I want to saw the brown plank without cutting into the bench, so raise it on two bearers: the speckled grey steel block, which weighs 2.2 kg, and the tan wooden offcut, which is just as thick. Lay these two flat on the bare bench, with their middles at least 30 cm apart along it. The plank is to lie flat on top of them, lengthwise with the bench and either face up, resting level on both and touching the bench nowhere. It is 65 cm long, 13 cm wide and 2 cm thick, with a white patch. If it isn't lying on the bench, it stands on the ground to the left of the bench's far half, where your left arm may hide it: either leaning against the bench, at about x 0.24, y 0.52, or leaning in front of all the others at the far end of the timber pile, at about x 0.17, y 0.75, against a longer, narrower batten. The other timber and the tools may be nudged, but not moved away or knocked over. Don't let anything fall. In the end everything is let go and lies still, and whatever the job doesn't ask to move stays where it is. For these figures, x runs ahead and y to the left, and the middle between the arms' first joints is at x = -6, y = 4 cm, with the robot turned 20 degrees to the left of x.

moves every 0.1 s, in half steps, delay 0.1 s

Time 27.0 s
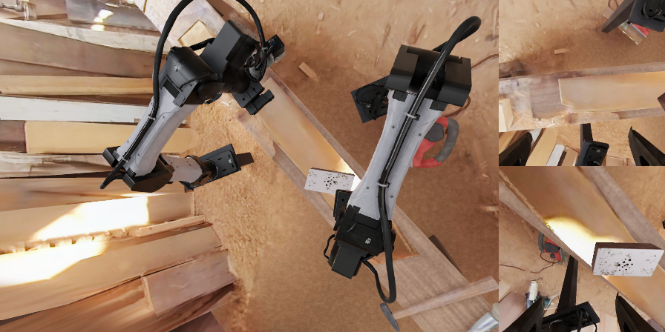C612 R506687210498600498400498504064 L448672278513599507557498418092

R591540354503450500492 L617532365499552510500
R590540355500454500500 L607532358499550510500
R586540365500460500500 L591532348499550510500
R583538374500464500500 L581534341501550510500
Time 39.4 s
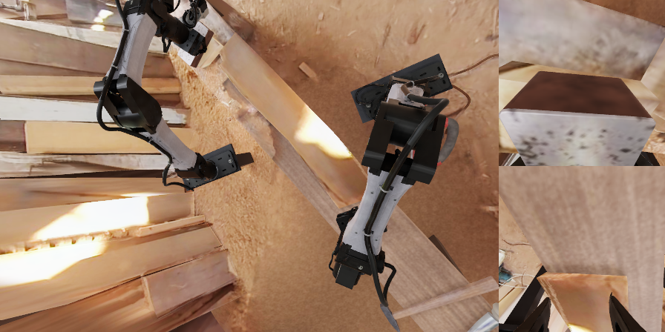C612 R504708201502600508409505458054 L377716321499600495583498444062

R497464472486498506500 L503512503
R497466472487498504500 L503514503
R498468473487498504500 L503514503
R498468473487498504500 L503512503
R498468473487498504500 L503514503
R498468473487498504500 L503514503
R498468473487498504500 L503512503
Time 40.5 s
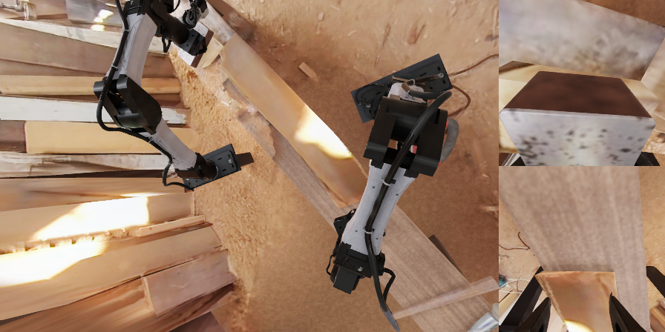C612 R503704199500600503409501458054 L377716321499600495583498444062

R501498496 L503514503
R503498497 L503512503
R504498496 L503512503
R504498496 L503512503
R501498496 L503512503
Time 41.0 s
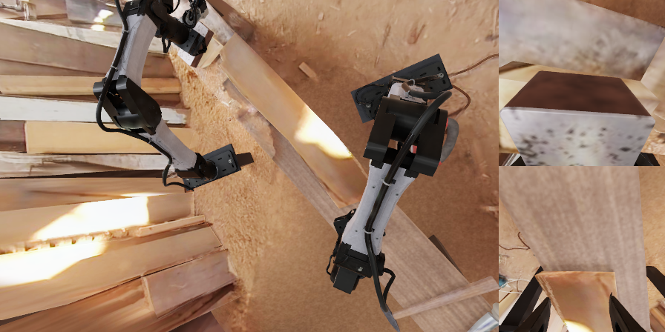C612 R503704199500600503409501458054 L377716321499600496583499444062

R501498496 L503512503
R503498494 L501512501
R504498496 L501512501
R503498494 L501512501
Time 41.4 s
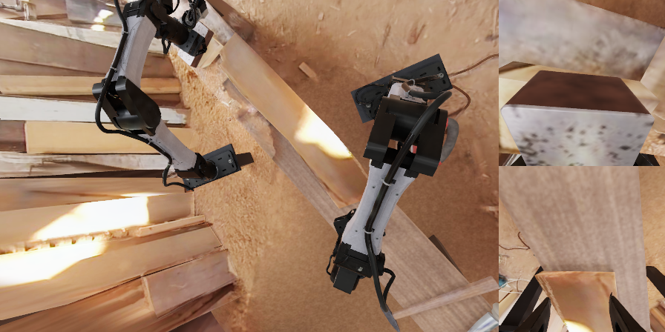C612 R503704199500600503409501458054 L377716321500600497583499444062

R501498496 L501512501
R501498496 L501512501
R499490507500504497500 L501512501500500500531
R493484518499512493500 L501512501499500501531
R473484541496532484500 L501512496497500500525
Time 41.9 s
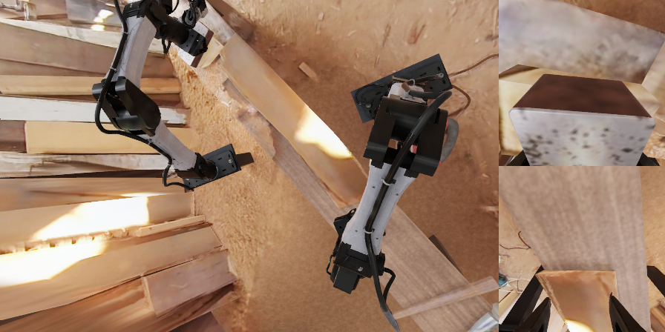C612 R503704200500600504409501458054 L377716323500600502583501444078

R452488562493550476500 L504516473486500500500
R442504589493568465500 L504516473484500499500
R447516599493576456500 L504516470484500499500
R457520601488580452505 L504504470484500499500
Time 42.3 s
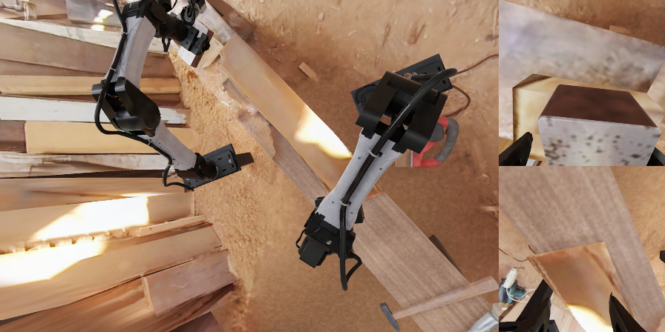C612 R491700211508600497402508484054 L376716325500600505583503444091

R464518596483582452505 L504494470484500499500
R472516591476582453505 L506458472486500500500
R476514584473582456500 L504424479489500500500
R483514579469580458500 L515410467497502497500
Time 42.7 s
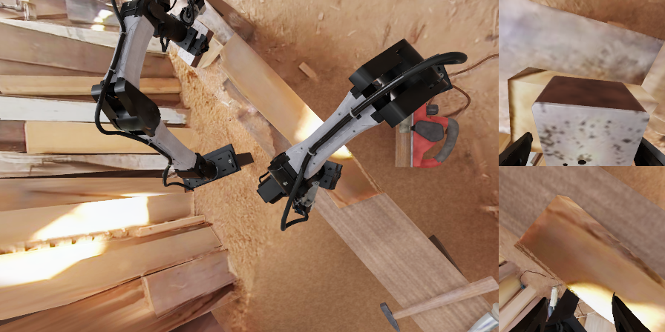C612 R481702230523596482408527529060 L376712323500600501583501444091

R486512576464580459500 L527412450503504494500
R489512571460580463500 L549440408504506487500
R490510567459580468500 L569476368501510482500
R493508561456580471506 L586508348501512479500
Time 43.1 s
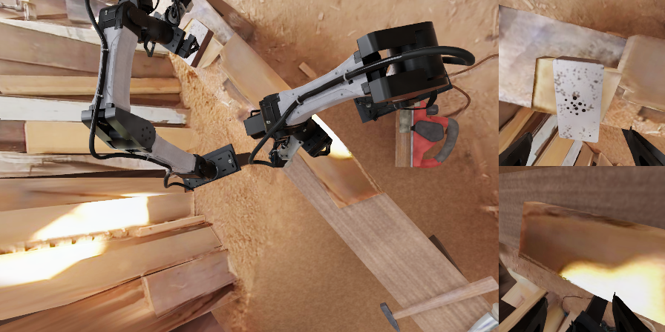C612 R476704246524587457436547561061 L379696317502599513583505444091

R493508558453582473506 L597520345501514476500
R493506555449582478505 L598530350500512477500
R493506552448580482500 L595538358498510479500
R495504548446580486500 L594548365496508479494
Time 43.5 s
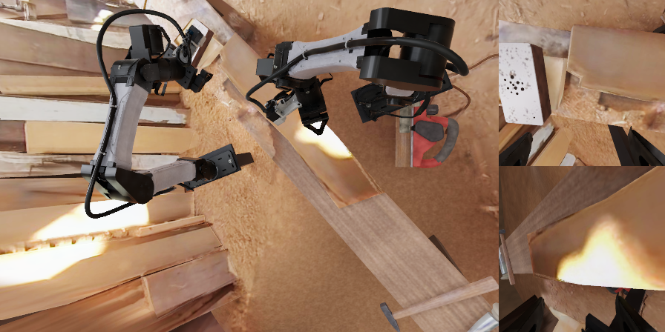C612 R474706260506575434474565571067 L392695297514596526578506437091

R495504545445580490500 L591556368494506480494
R495504542443580495500 L588558371493504482493
R495504542443582497500 L583560371491502483495
R492514534441580500505 L579560372493500484494
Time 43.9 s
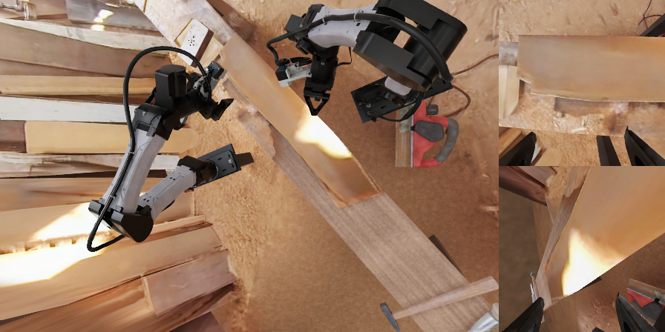C612 R473708271474559424505580560068 L409698280528589536572505431083

R489524528441580503505 L570564375491496489500
R496526516439568502500 L562566378491492492494
R504522504436556499500 L552568385493488496495
R503532489443534500500 L539568398496484499495
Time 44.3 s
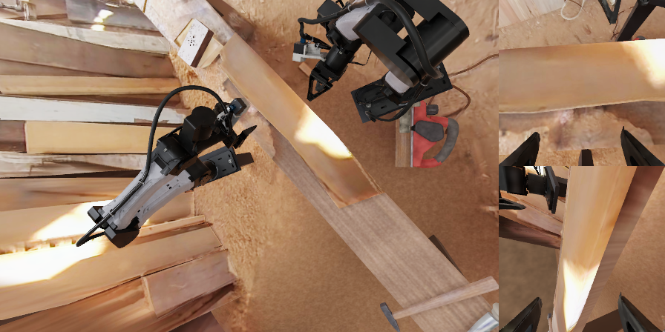C612 R470714279440543432518590541072 L426702261545581538564501423076

R498542476452520503500 L529566414500480503500
R501536470459510499500 L507560445500476508500
R508522466462506493500 L489552472500474511500
R511506469467502493500 L473546496500476517500
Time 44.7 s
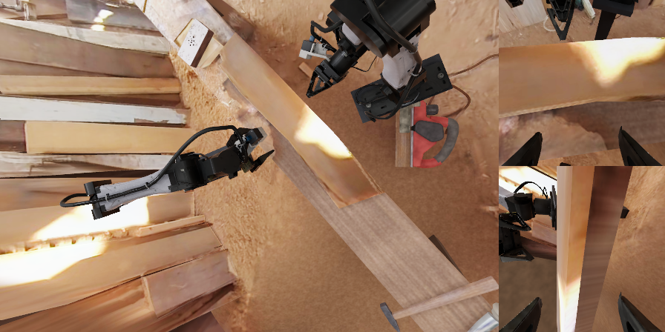C612 R468722280430532435517595528072 L438705246554575538562496421072

R513498470473500493500 L467542502500482520500
R514496472479500496500 L466540503500488520500
R513496473482500496500 L467540499499492521500
R513496473482498496500 L469542497499494521500
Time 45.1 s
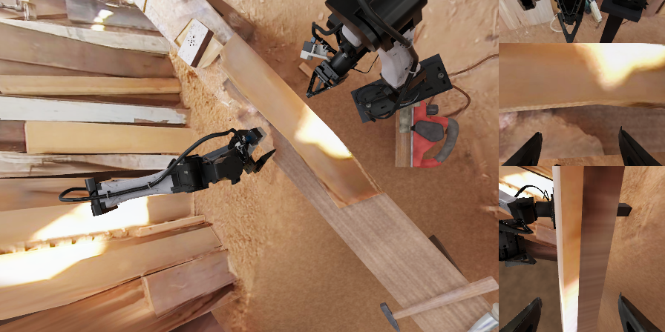C612 R467723279430529435519596523072 L438706246552574542567495426072

R514496474482498496500 L470542496499496521500
R513496476484498499500 L470540496499496521500
R511496477486498500500 L469540494497496523500
R511496477484498499500 L469542494497496523500
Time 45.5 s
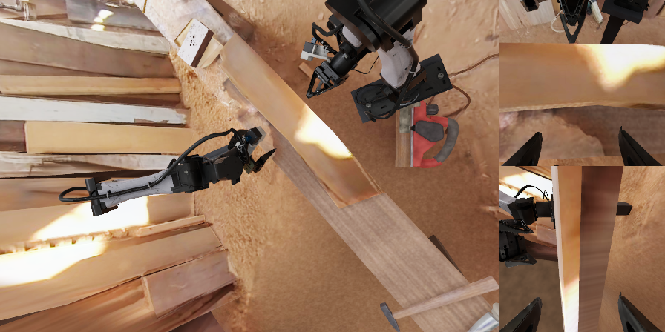C612 R468723279430529435519596522072 L438706246552574543568495426072

R511496477484498499500 L469540494497498523500
R511496477484498499500 L469540494497498523500
R511496477484498499500 L469540494499498524500
R511496477486498497500 L469542494499498524500
R511498480487498499500 L469540494497498523500
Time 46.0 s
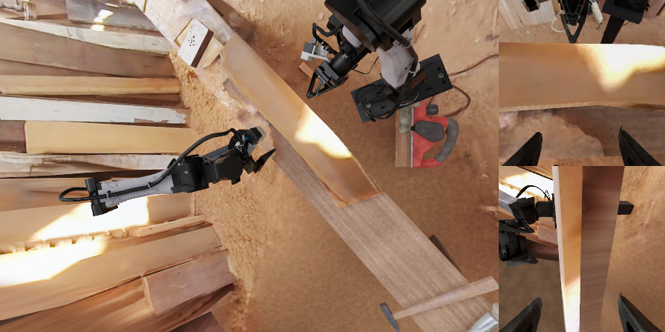C612 R468722278430528434519596520072 L438706246552574543568495427072

R507498487493498499500 L469540494497498523500
R506500491494498500500 L469540494499498524500
R504498493 L469542494499498524500
R503498494 L469540494497498523500
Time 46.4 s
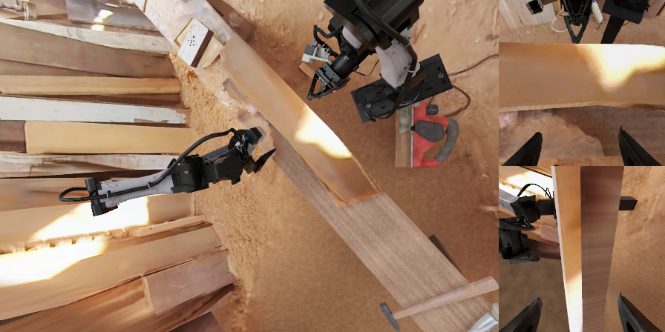C612 R469722277431526433520597516072 L438706246552574543568495427072

R501498496 L469540494497498523500
L469540494497498523500
R501498496 L469542494499498524500
R501498496 L469542494499498524500
R501500496 L469540494499498524500
R501500496 L469540494497498523500
R501500496 L469540494497498523500
R501498496 L469540494497498523500
R501498496 L469542494499498524500
R500500500500500500500 L500500500500500500500
L500500500500500500500
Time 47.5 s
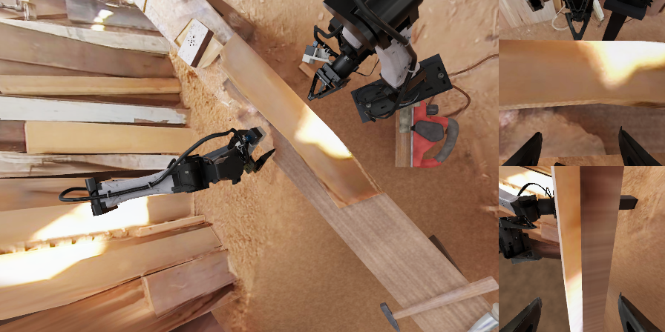C612 R469722277431526433520597516072 L437707246551575543568496427072

L496506499
L489516494499500510500
L489518494497500511500
L486532500497498514500
L482548502496496518500
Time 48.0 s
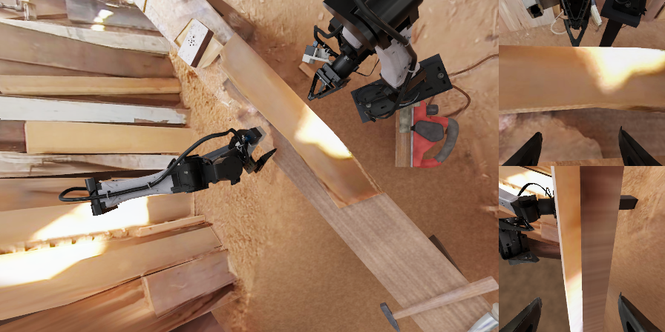C612 R469722277431526433520597516072 L439705246553573543568494427072

L477576503496494524500
L470604504494492531500
L467586504496494527500
L469574509497492525500
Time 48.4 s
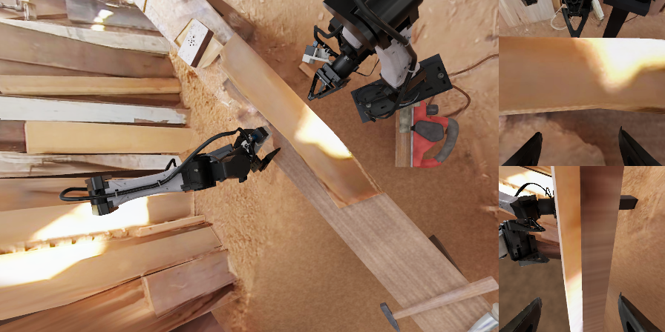C612 R469722277431526433520597516072 L439713246549576542568496427072

L477568514497490523500
R499500499 L485562521497492523500
R497500497 L486552526497494523500
R491500492 L502532530499496516500
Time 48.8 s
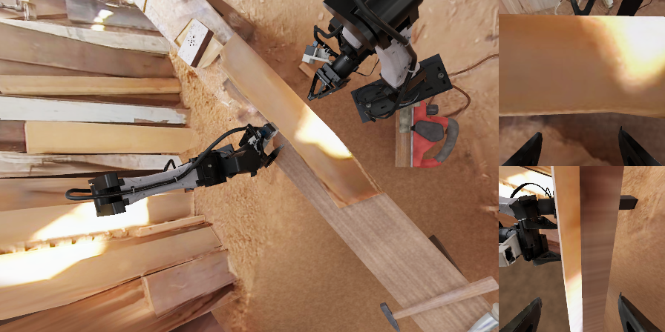C612 R468722277430526433520597517072 L440720249545579543570498429072

R490500484 L507528532499498518500
R490498479490500493500 L510522532499500518500
R489498477486502489500 L507524530500500520500
R489500477486502486500 L499526521499502518500
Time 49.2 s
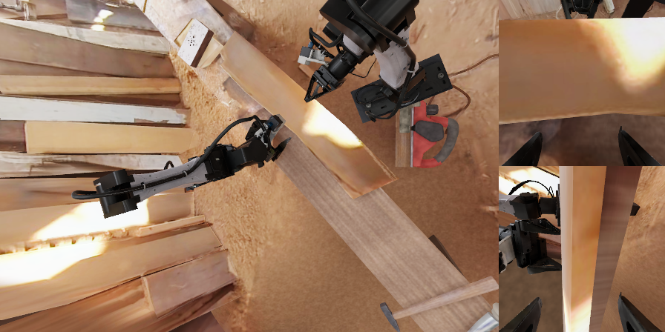C612 R465722276430525433513597523072 L445720254544578544572498430072

R493504476482504482500 L496524518499502518500
R498510482483506480500 L490524510497502517500
R501512487484506479500 L487524507499502516500
R503512492489506480500 L492514503500500511500
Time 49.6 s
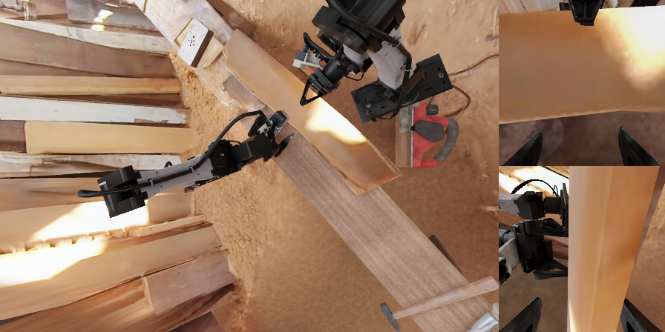C612 R463721273430523432513597520072 L446722256542580543572500430072

R501508496494504486500 L490514499499500510500
R503504497496504490489 L487516499499500510500
R501498496499502493489 L484518496499500510500
R500490497501502496481 L484518496499500510500
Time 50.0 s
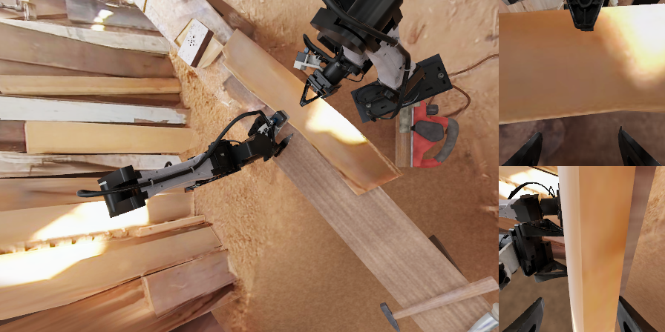C612 R463721273431524432518597515065 L446722256541580543571501430072

R497486497503502497486 L483518494499500510500
R496486496504502499483 L482518496499500510500
R493482493500502500488 L483518497499500510500
R494478492497498503494 L484518496499500510500
